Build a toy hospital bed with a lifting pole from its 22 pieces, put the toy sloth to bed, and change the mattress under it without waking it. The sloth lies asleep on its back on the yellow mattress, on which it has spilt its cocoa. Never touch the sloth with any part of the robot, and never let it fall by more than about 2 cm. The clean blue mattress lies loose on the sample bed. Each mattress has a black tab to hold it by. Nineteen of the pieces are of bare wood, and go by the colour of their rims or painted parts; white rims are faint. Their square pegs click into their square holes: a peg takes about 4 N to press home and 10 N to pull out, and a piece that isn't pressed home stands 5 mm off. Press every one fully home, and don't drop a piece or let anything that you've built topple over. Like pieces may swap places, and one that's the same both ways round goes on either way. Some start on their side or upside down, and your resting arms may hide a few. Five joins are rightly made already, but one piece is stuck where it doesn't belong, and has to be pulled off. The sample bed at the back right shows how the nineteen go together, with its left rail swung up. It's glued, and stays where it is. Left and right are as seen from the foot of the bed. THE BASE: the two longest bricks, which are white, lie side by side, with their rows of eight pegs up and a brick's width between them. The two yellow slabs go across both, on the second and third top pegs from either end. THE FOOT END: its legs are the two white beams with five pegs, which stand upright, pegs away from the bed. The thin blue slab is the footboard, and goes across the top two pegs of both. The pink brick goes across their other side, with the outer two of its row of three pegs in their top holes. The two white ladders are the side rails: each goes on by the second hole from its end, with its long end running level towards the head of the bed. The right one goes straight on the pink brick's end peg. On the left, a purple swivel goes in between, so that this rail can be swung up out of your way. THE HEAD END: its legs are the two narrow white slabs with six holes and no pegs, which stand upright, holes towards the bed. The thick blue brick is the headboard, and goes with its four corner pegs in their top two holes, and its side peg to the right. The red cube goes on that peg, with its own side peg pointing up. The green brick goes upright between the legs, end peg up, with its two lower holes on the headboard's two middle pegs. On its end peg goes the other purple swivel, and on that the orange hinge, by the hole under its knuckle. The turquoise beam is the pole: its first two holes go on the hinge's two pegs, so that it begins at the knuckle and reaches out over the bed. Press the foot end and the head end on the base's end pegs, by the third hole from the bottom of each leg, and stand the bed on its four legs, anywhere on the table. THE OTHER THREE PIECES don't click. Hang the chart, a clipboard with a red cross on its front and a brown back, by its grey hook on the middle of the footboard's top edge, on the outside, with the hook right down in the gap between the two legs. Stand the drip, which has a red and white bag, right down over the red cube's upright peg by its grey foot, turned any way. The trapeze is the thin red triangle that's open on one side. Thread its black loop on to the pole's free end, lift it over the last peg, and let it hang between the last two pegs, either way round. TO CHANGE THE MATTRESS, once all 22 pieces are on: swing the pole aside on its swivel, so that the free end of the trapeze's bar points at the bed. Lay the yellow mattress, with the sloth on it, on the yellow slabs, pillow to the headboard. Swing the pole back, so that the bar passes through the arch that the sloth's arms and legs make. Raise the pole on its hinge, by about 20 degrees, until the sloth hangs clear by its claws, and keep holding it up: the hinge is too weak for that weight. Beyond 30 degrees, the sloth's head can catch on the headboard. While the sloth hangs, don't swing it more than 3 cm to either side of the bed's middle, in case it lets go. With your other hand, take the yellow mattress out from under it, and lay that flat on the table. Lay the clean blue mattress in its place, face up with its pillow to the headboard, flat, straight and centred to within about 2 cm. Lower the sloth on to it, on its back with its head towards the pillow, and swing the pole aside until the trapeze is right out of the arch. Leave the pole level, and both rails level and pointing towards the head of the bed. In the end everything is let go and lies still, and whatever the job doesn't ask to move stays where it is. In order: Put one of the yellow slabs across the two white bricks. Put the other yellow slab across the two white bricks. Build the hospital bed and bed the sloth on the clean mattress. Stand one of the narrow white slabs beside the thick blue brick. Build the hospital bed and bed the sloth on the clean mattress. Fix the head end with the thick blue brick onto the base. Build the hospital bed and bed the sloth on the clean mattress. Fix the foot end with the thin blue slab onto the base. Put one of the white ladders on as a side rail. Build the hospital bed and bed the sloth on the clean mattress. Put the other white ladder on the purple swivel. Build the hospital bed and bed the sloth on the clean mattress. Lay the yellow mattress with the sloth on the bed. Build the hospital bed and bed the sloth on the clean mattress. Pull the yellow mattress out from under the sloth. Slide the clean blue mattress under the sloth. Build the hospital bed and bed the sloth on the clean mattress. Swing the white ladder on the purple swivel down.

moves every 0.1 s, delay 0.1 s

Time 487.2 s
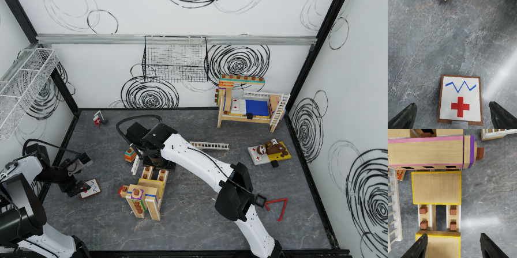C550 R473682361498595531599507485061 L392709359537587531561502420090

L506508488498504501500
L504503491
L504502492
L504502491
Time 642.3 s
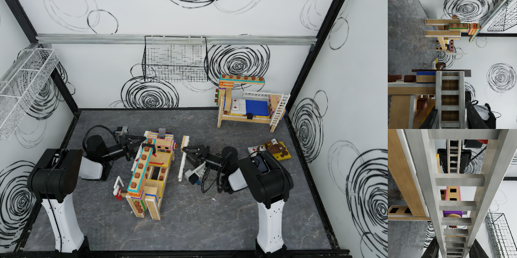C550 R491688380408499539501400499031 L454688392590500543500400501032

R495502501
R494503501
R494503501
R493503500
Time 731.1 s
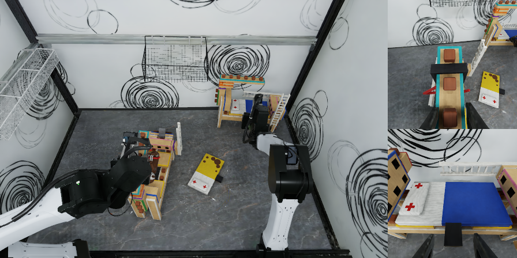C550 R568690432510543590599500489045 L461645348511547588599500488032

R500514506
R500514505
R501515504
R500513502
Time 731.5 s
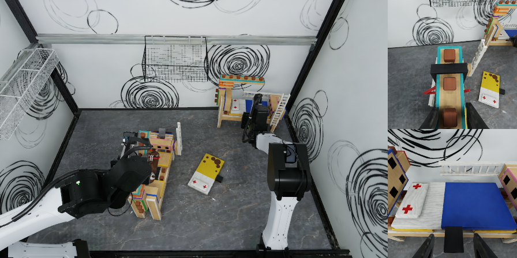C550 R568692434510543590599500489045 L461645348511547588599500488032

R500510502
R500508501
R501508501
R500509500
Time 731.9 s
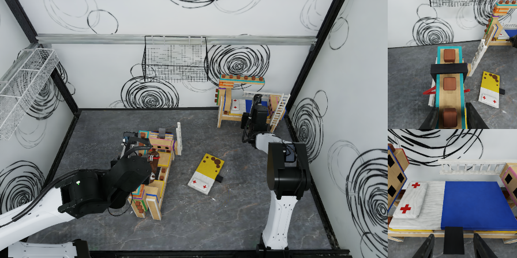C550 R568692434510544589599500489045 L461645348511547588599500488032

R500509500
R500509500
R500509500
R500510500
R501510500
R501509500
R500507500
R500506500
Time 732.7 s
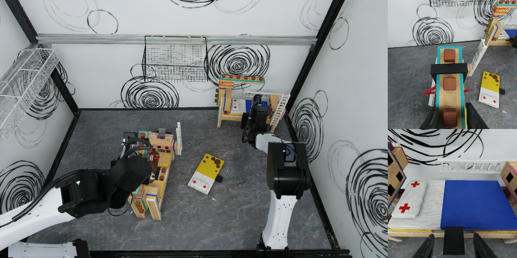C550 R568693434510544589599500489045 L461645348511547588599500488032

R500506500
R501506500
R500506500
R500505500
R500504500
R500504500
R500504500
R500504500
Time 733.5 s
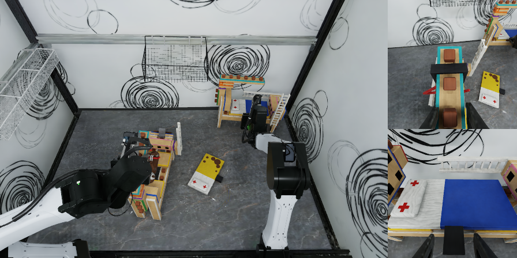C550 R568694434510544589599500489045 L461645348511547588599500488032

R500502500
hold
hold
hold
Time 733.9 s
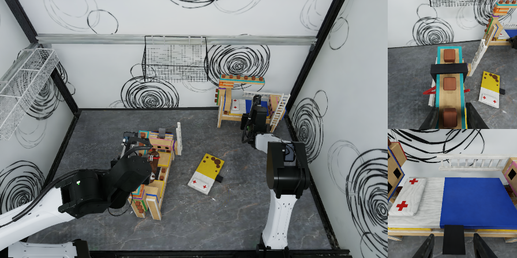C550 R568695434510545589599500489045 L461645348511547588599500488032

R500500500500500500460
R500500500500500500460
R501500500500500500477
R501500500500500500477
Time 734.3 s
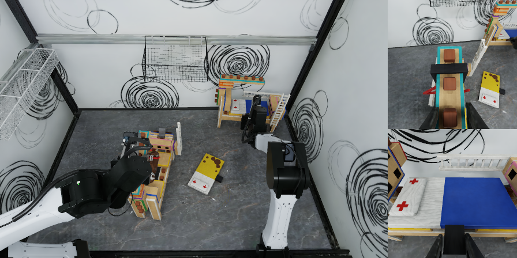C550 R568695434510545589599500489024 L461645348511547588599500488032

R501500500500500500477
R501500500
R501500499
R500500499
R500500499
R500490502502500500490
R500481504504501500490
R500480504504500500490
R500481504504500500490
R499484497504500500490
R498485492503500500490
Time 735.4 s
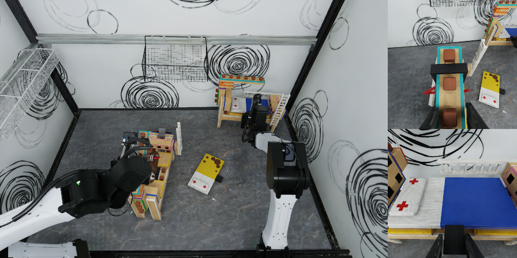C550 R568693435510544589599500489024 L461645348511547588599500488032

R498485483503500500490
R497484476504500500490
R497479470505500500490
R496480467505500500490
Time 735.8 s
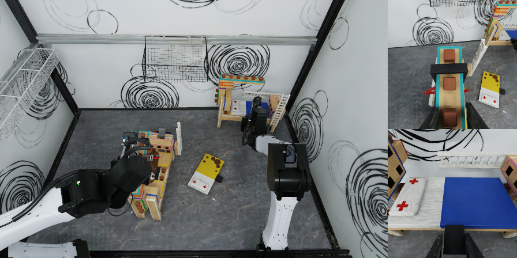C550 R568695431510545589599500489024 L461645348511547588599500488032

R496480465506501500490
R496481463506501500490
R496482460505501500490
R496482459505501500490
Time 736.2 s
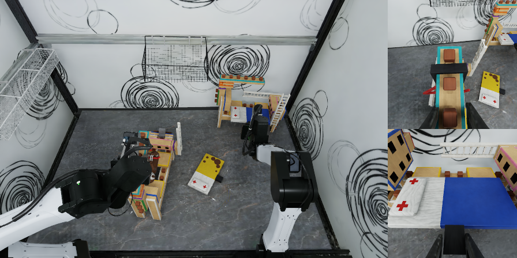C550 R567694419510546588599499489024 L461645348511547588599500488032

R494483458505501500490
R492484458505501500490
R492485459505500501490
R494484461506500501490
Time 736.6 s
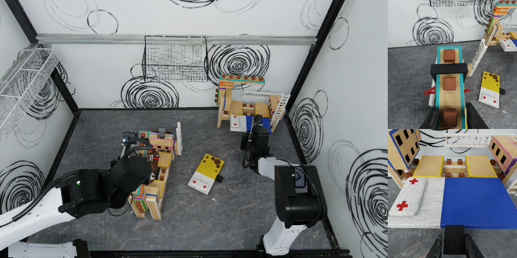C550 R564695406510547588599499489024 L461645348511547588599500488032

R497484469506500500490
R497486477505500500490
R494490484502496498490
R490495485499492497490
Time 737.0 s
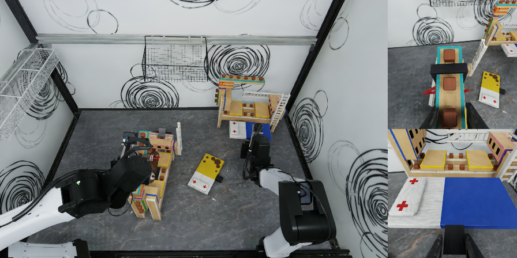C550 R562694396509546588599499490024 L461645348511547588599500488032

R486500485496487495490
R482504484493483493490
R477507482490478492490
R474508480489475492490
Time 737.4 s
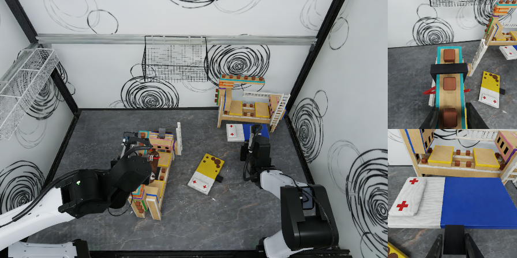C550 R560694394504550587600495498024 L461645348511547588599500488032

R470505478489471492490
R468500477490468493490
R465495474491465494490
R464494470492462495490
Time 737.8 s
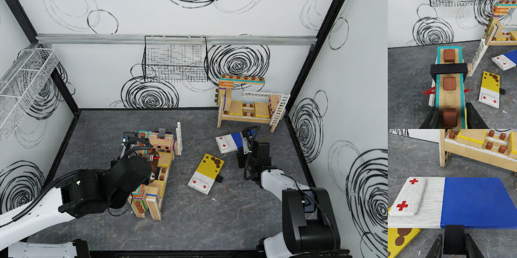C550 R553699388487562578597490524024 L461645348511547588599500488032

R462493465493460497490
R461494460493458499490
R460492455495457502490
R460490453496456505490
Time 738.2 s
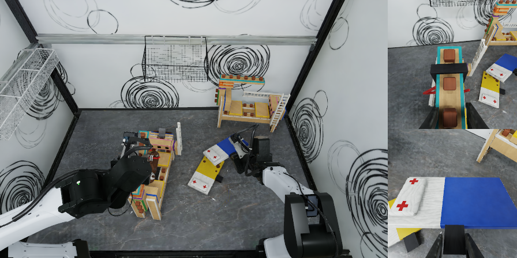C550 R543699380465569563582490556024 L461645348511547588599500488032

R461488450499457508490
R461485448500457511490
R462483447502458515490
R463480447504460519490
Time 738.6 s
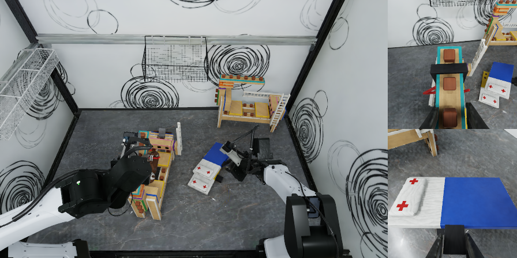C550 R533699369442570543556496583024 L461645348511547588599500488032

R467478451505465521490
R469478455504469522490
R471480460503475521490
R472483465501479519490
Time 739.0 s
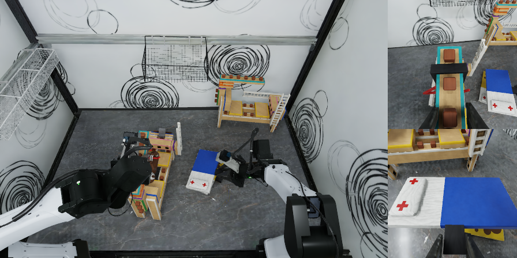C550 R525695360423559525529496596024 L461645348511547588599500488032

R472487472499486515490
R471492475497490512490
R478494480496493509490
R487493485496496508490
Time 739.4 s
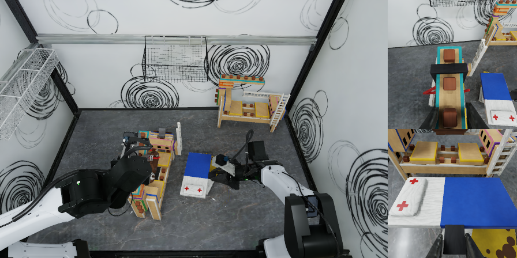C550 R518694355416552517517495598024 L461645348511547588599500488032

R494491488497497508490
R495492487497497507490
R495493486496497507490
R495494486496497507490
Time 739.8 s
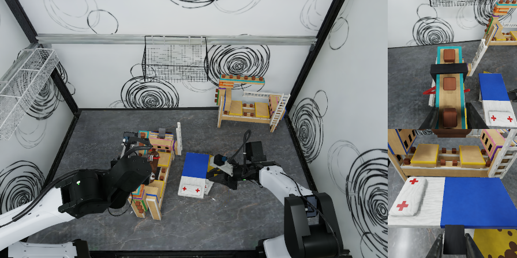C550 R517693356416551517517495598024 L461645348511547588599500488032

R495494485496497507490
R496494485496497506490
R496494484496496506490
R496494484496496506490
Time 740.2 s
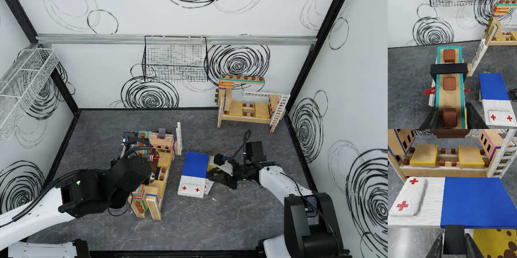C550 R517693356416551518518495598024 L461645348511547588599500488032

R496494484496496506490
R496494484496496506490
R496494484496496506490
R496494484496496506490
R496495485496497506490
R497495488497498505490
R498496493498498503490
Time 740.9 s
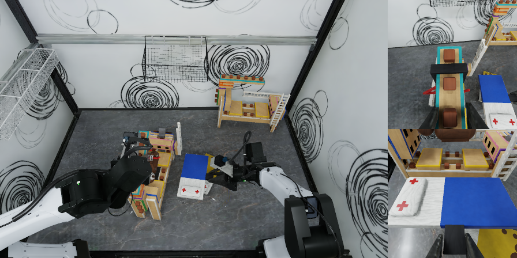C550 R516693353414548515516498599024 L461645348511547588599500488032

R499497496
R499498497
R499497499
R499497499
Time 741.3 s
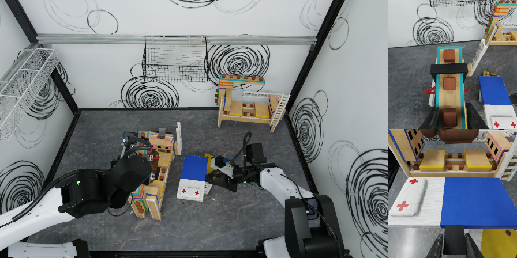C550 R516692352413548514515500599024 L461645348511547588599500488032

R499497499
R499497500
R499497500
R499497500
R497497502
R495496505502500502490
R491496507
R488496508
R485497507
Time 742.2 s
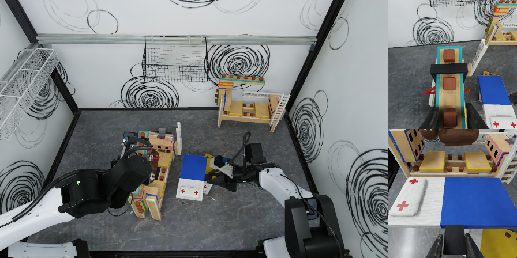C550 R515692353413547514515499599024 L461645348511547588599500488032

R484499508
R484501508
R487503509
R491504510499503498490
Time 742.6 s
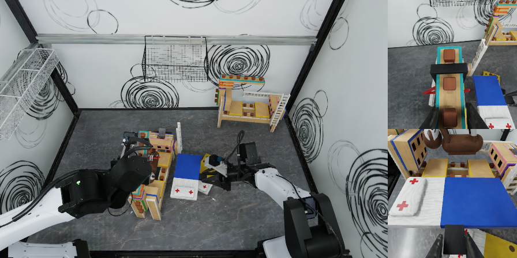C550 R509690353411544511512498599024 L461645348511547588599500488032

R493505510499504498490
R493505511500503498490
R492504512501503498490
R492504511501503498490
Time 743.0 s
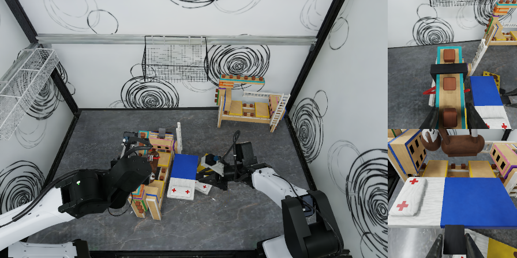C550 R507691353411545510512500599024 L461645348511547588599500488032

R493502511502503498490
R495501510502503498490
R497501511502503498490
R499501511502503498490
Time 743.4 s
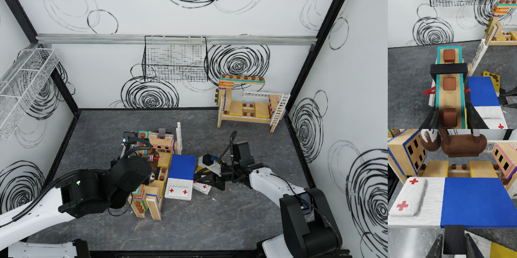C550 R505691353411545510511501599024 L461645348511547588599500488032

R499501511502503498490
R499500510503503498490
R499500510503503498490
R499500510503503498490
R499500510503503498490
R499500510503503499490
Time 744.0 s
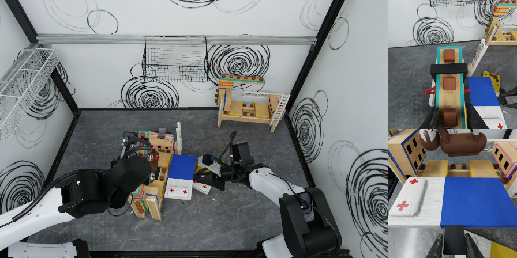C550 R505692353411545510512501599024 L461645348511547588599500488032

R500500509502502499490
R500500508
R500500507
R500500507
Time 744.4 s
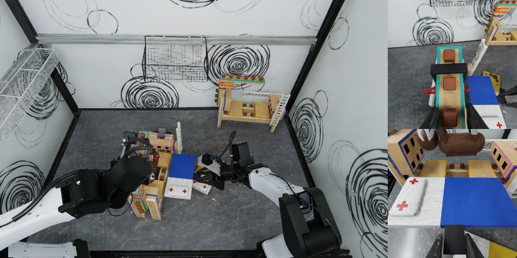C550 R505692354412545511513501599024 L461645348511547588599500488032

R500499507
R500499507
R500499507
R500499507
R500499507
R500499506
R500500504
R500500503
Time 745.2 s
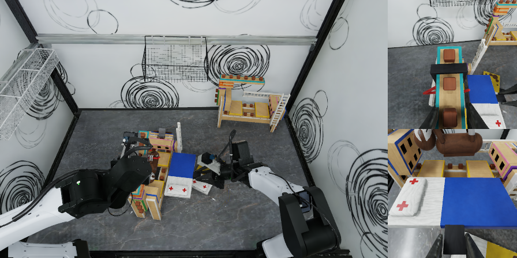C550 R505691355412546512513500599024 L461645348511547588599500488032

R500500502
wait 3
R498500503
R497500503501502500490
R495500503
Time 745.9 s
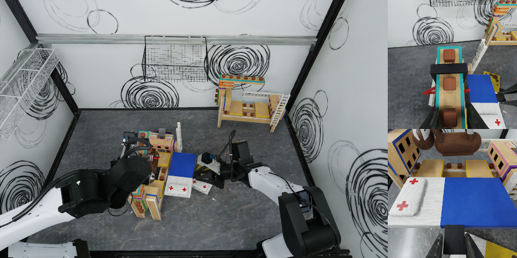C550 R505692355412546513514499599024 L461645348511547588599500488032

R493500502
R492501501
R492502500
R493502500
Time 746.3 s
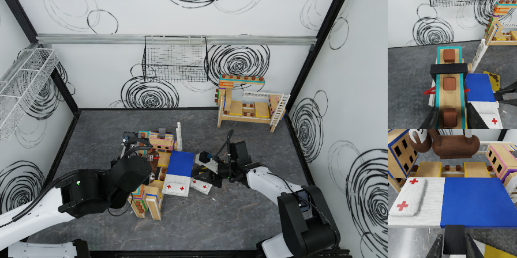C550 R502691356412546514515498599024 L461645348511547588599500488032

R493502500
R493502501
R493502501
R493502501
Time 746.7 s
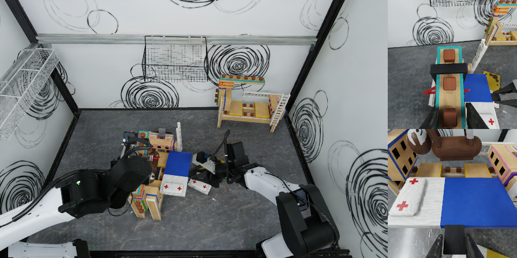C550 R500692356412546514515499599024 L461645348511547588599500488032

R493501501500500500490
R494500501
R497499501
R498498502
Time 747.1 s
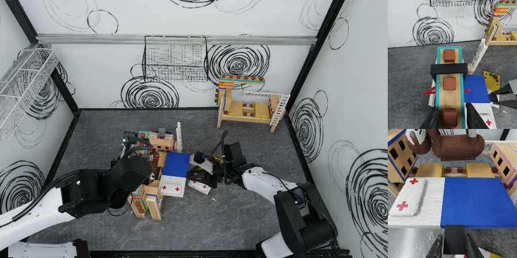C550 R498692356412546513514500599024 L461645348511547588599500488032

R499498502
R499498502
R499498501
R499498501
R499499501
R499498501
R499498501
R499499501
R499499501
R499499501
R499499501
R499499501
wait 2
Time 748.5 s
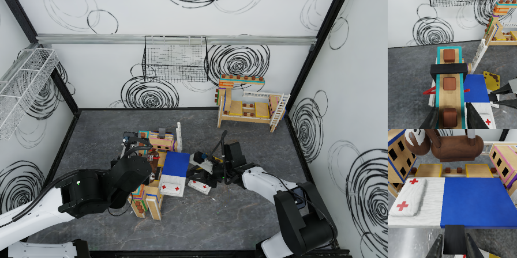C550 R498692356412546513515499599024 L461645348511547588599500488032

hold
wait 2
R497499501
R495498503500500502490
R491499504
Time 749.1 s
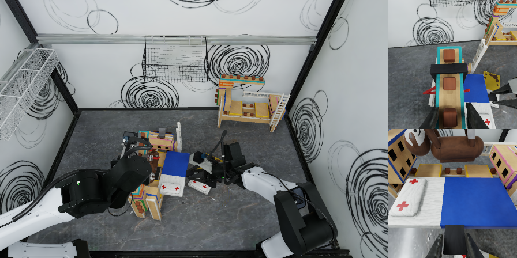C550 R498692356412546513515499599024 L461645348511547588599500488032

R489499504500501501490
R485498504
R483497505
R482497507
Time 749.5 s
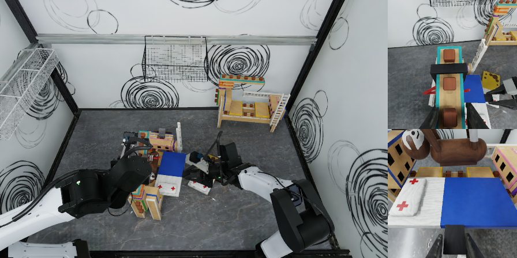C550 R494692357412546513514500599024 L461645348511547588599500488032

R482498507
R482498507
R481498506
R482498506
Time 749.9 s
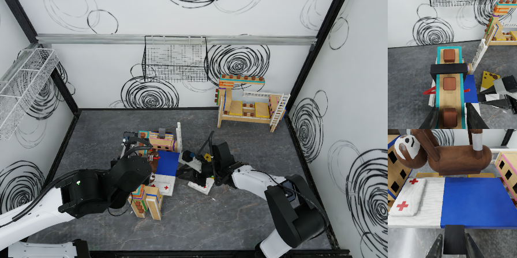C550 R488692357412546512514500599024 L461645348511547588599500488032

R483498506
R485498507
R486498507
R488498506
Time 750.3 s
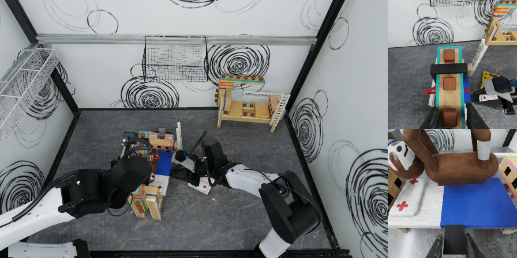C550 R482692358412546512514500599024 L461645348511547588599500488032

R490497505502501501490
R493499505
R495501505
R497503504
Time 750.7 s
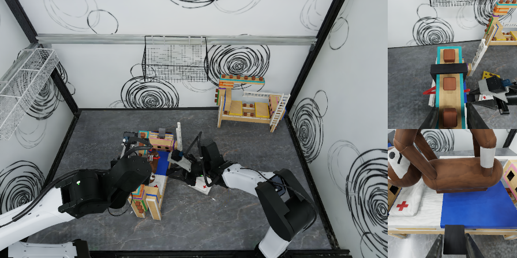C550 R479693358412546512514500599024 L461645348511547588599500488032

R498504503
R499505502501500500490
R500506501
R501505501
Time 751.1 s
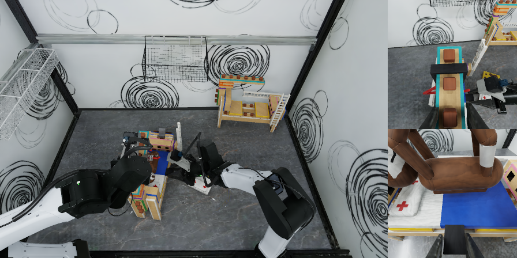C550 R478693359412545513514500599024 L461645348511547588599500488032

R501503500
R501502500
R501502500
R501502500
R501502500
R501503500
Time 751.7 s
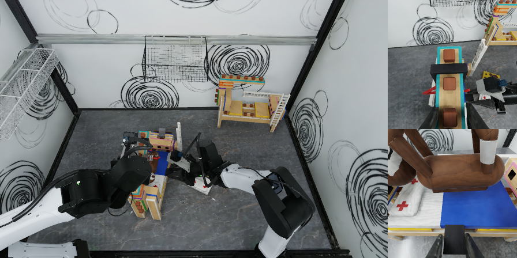C550 R478694359412545513514500599024 L461645348511547588599500488032

R501503500
R501503500
R501503500
R501503500
R501503500
R501503500
R501503500
R501503500
R501502499
R502502499
R502502499
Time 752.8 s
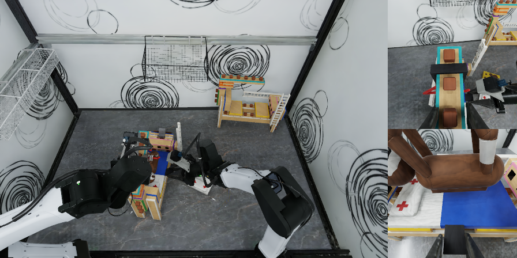C550 R478694359412545513514499599024 L461645348511547588599500488032

R502502499
R502502499
R502502499
R502502499
R501502499
R501501499
R501501499
R500500500500500500521
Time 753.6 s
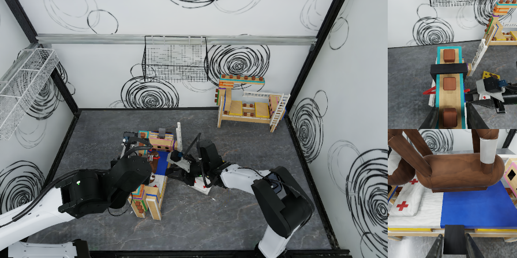C550 R478694359412545513514499599024 L461645348511547588599500488032

R500500500500500500521
R500500500500500500519 L501501500
L501501500498500500490
R501502499 L501503501497500500490
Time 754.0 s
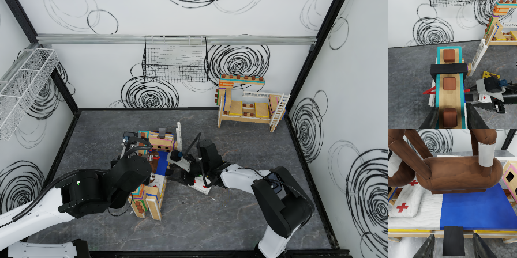C550 R478694359411544514514498599044 L461645348511547588599500488032

R501502499 L501505501495500500490
R501502498 L501506501494500501490
R501502499 L501507501493500501490
R501502499 L501507501492501501490
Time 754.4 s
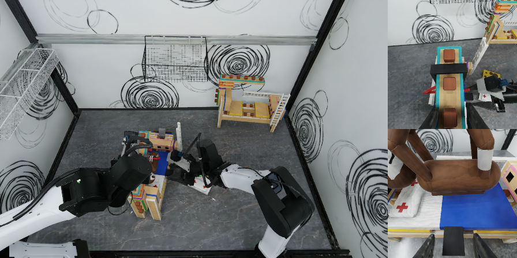C550 R478694359411544514514498599044 L461646348511550586599500488032

R501502498 L502508501492501501490
R501502498 L502508501491501501490
R501502499 L501509501491501501490
R501502499 L502509501491501501490
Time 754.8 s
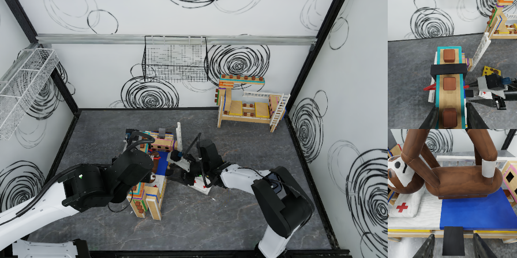C550 R478694359411544514514498599044 L461648349510555583599500488032

R501502499 L502509501491501501490
R501502499 L501509501490500502490
R501502499 L501510501490500501490
R501502498 L501510501490500501490
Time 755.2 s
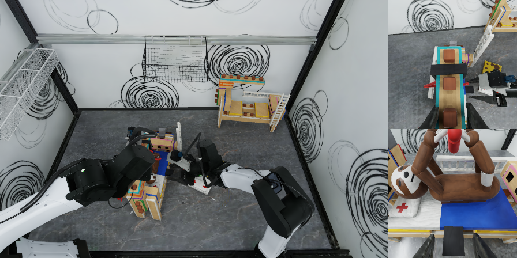C550 R478694359411544514514498599044 L461650349510561578599500488032

R501502499 L501509500490500501490
R500502499 L501509500490501501490
R500502499 L501509500491501501490
R500502499 L501508500491500501490
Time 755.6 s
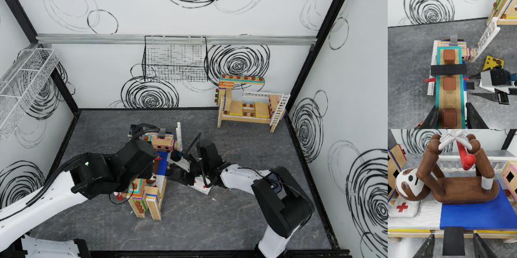C550 R478694359411544514514498599044 L461652350509567573599500488032

R501502499 L501508500492500501490
R500502499 L501507501492500501490
R500502499 L501506501493500500490
L501506501493500501490
